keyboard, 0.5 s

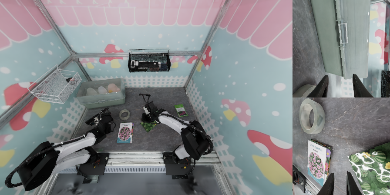R -30 709 319, -55 82 15, 83 53 15, 20. L -332 655 365, -33 24 91, 5 -96 27, 40. Camera 797, 0 78 62, 100 0 0

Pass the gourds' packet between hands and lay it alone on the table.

R> d52 f1 w37 k5 q12 l1
